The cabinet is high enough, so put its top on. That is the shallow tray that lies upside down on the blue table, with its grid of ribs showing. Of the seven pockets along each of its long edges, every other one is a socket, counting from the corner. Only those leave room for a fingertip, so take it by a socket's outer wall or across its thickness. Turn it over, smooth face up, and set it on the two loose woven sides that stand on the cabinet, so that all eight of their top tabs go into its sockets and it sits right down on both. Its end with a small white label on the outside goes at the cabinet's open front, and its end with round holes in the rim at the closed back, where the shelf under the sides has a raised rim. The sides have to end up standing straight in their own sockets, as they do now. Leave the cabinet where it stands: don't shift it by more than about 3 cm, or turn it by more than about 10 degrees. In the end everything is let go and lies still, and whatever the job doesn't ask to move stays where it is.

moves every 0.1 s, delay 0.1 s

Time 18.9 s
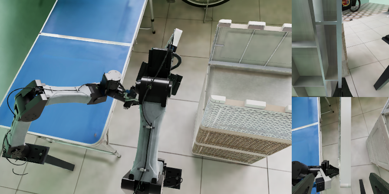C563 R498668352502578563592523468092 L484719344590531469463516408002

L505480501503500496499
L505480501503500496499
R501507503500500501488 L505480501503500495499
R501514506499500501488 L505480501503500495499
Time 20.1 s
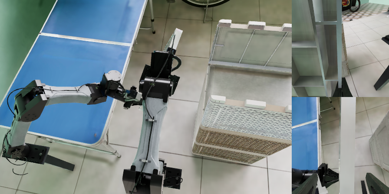C563 R497679357498579561592526469081 L484718344590530469463517409002

R505514505497501501500 L503484502503500497499
R505514504497501501500 L502489502
R506513505497501501500 L501495502
R506514505497501501500 L501499502
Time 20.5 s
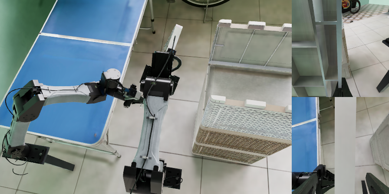C563 R497682359497580561591526469081 L485714344591528470464520409002

R506512504497501501500
R505509502
R505506501
R505505501
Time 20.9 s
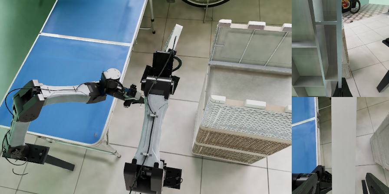C563 R498684359497580560591527469081 L485714344591529470464520409002

R505505501
R505505501
R505505501 L500502501
R505505501 L500502500
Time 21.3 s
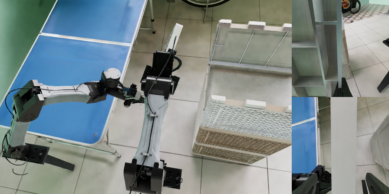C563 R498684359497580560591527469081 L485713344591528470464521409002

R504505501 L500502500
R502503500 L500503500
L500502500
L500502500
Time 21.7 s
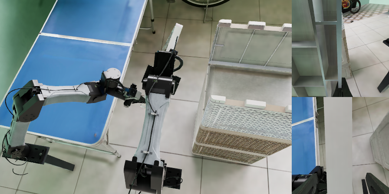C563 R499685360497581559591527468081 L485713344591528470464521409002

L500502500
L500502500
L500502500
L500502500
L500502500
L500502500
L500502500
L500502500
L500502500
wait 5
R500502506501501499500
R500505510 L500502500
R500506512502501498500
R499505508
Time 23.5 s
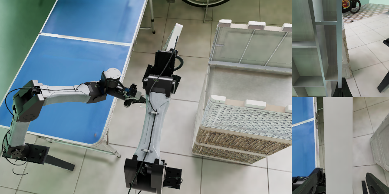C563 R499686362497580560591527468081 L485713344591528470464521409002

R499503506501501498474
R499502507501501498474
R498503509501501498488
R498505509
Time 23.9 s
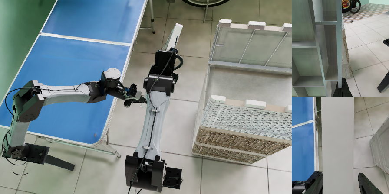C563 R500687364498579561591526468055 L485713344591528470464521409002

R497505509501501498500
R498503506
R498501503
R498500502
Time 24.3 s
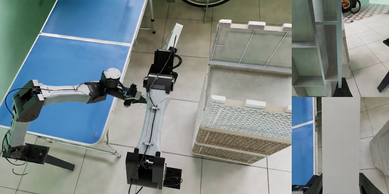C563 R500689366499579561592525469055 L485713344591528470464521409002

R498499502500501499460
R498500502500501499460
R498499502500501499466
R500499502500502499474
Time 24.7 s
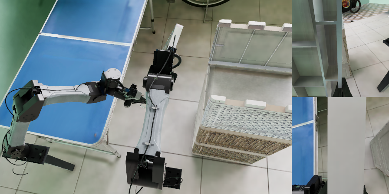C563 R499689366499579561592525470027 L485713344591529470464521409002

R500499502500502499474
R500499502500502499474
hold
hold
hold
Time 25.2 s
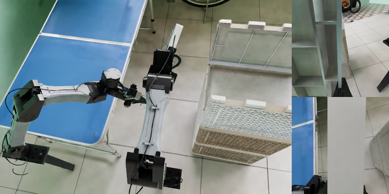C563 R499689366499579561592525469027 L485713344591529470464521409002

hold
hold
hold
R500498501
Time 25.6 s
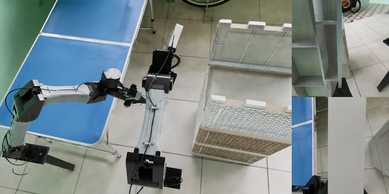C563 R499689366501579561592523469027 L485714344591529470464521409002

R500498501
R500498501
R500498501
R500498501
R500498501
R500498501
R500498501
R499498501
R500498501
R500498501
R500498501
R500498500
R500498500
R500498500
R500498500
R499498500
R500498500
R500498500
R499493502503499500490 L496515499496500505499
R499488505505498499490 L492529498492499510499
R499487504505498499490 L492530498492499511499
R499482506507497498490 L487544496489498516499
R499476508510496497490 L483557495485497521499
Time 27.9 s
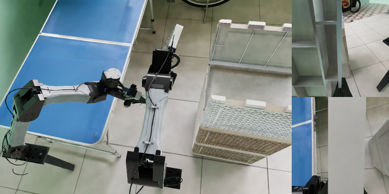C563 R499690366501580560592523468027 L485714345591529470463520409002

R499474507510496496490 L483557495486497520499
R499468508512494494490 L479568493483496524499
R499463509515493493490 L475580491480495529499
R499463509515493493490 L475578491481495528514
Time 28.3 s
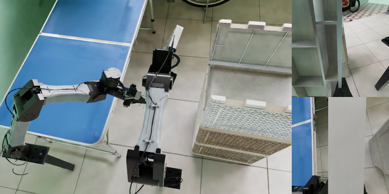C563 R499691367500580560592524467027 L484715345590531469462518409002

R499463508514493493490 L476577491482495527509
R499463507514493493490 L477576489482495526500
R499464506513493493490 L478572489483496524500
R499464506513493493490 L478571488483496523500
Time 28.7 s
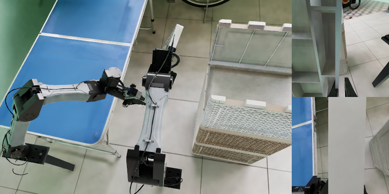C563 R499690367500580561592524468027 L483717345589534470463515408012

R500464506513493493490 L479571488483496523500
R500464506513493493490 L479570488483496523500
R500464506513493493490 L479570488483496523500
R500464506513493493490 L479570488483497523500
R500464506513493493490 L479570488483497522500
R500465506513494493490 L479570488483497522500
R500466505512495494490 L479570487483497522500
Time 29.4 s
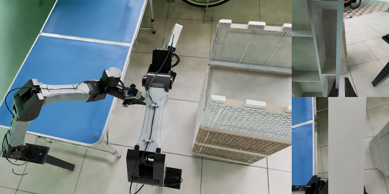C563 R499690368500579561592524470027 L483717346589535470464515408012

R501470503511496495490 L479571485482497523500
R500500500500500500490 L500500500500500500500
R500500500
L498505498498500502500
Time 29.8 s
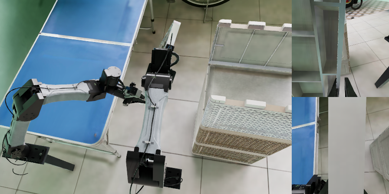C563 R498688369500577564593523472027 L484714347591531472465520409011

R499502498 L493520496493499509500
R499503498 L492527495491499511500
R499503497 L492527495491499511500
R499503497 L492527495491498511500
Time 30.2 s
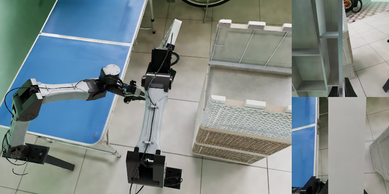C563 R499687369500576565593524471027 L485710348592528472465526410011

R499503498 L492528495491498511500
R499503498 L492528496490498511500
R499503498 L480524499490498512500
R499503498 L469520503490498512500
R499503497 L457516505490499512500
R499503498 L449517508490498512500
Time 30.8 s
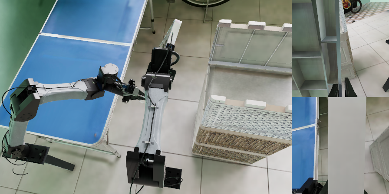C563 R499687369501576565593524471027 L483707348592527472465527410011

R499503498 L450521508489498512500
R498501500499497497490 L450527505488499513500
R497500502499495495490 L449530503487500515500
R498499503499495493490 L453532502487500515500
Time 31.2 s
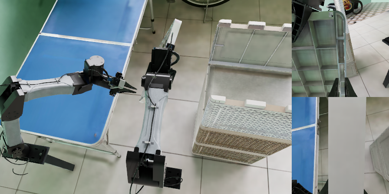C563 R499687369501576565593523472027 L471701353593526473466529411011

R497496507499491488490 L453527503488499513500
R495494511499488482490 L451525502488499512500
R494492515500486478490 L454527500487499512500
R495491515500486476490 L459527500487500512500
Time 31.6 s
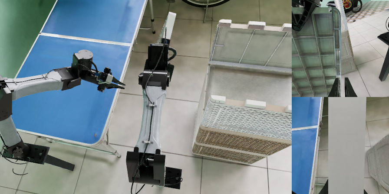C563 R497682372503573568597515480027 L459697358592528474466529411011

R497488516502486475490 L471533495486500512500
R499484517503487474490 L480536491486500512500
R500479519505488474490 L485539489485499512500
R499476520507488474490 L486539490485499513500
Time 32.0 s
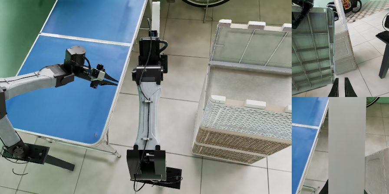C563 R495675377508569572600495495027 L453695360592528473465531412011

R499475519507489474490 L487539490485498513500
R498476518506489473490 L487538491485498512500
R497476518506490473490 L487537491485498512500
R497475518507491473490 L487538491484498513500
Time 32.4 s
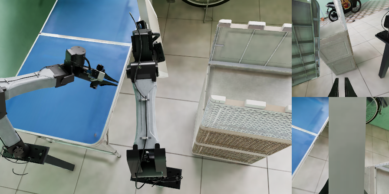C563 R493665384512558581596473506027 L453695359592528473465531412011

R497472518508492473490 L487538491484498513500
R497468517509493473490 L487538491484498513500
R497465517511494473490 L487537491485498513500
R497464516511495474490 L487537491485498513500
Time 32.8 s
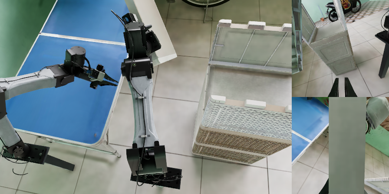C563 R490653390514544589587451511027 L453695359592527473465531412011

R498462514511496474490 L487537491485498513500
R498462513511498474490 L487537492484498513500
R501476509507500480490 L487537492484498513500
R502475507508501480490 L489532494486498511500
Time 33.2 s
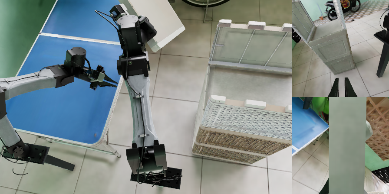C563 R488639394515526596574433507027 L452696358592529472464529411011

R502472507509502480490 L490530494487498510500
R502479506507502483490 L490530494487498510500
R503474503508503482490 L490530494487497510500
R504470502509505481490 L490529495487497510500
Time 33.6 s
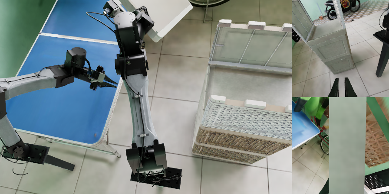C563 R488629396516512598562422499027 L452697358591529472464528411011

R508463498511508478490 L491528495488498510500
R511460495512510477490 L491527495488498509500
R519463489510514477490 L491527495488498509500
R524467483508517477490 L491527495488498510500
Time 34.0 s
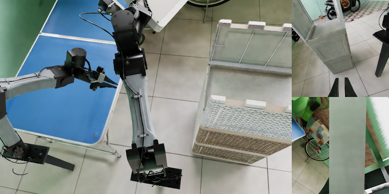C563 R489617396521494597547413484027 L452698358591529472464528411011

R530474476505520479490 L491527495488498509500
R535477469504522481490 L491527495488498509500
R528487473501517486490 L491526496488498509500
R532497471498518488490 L491527495488498509500
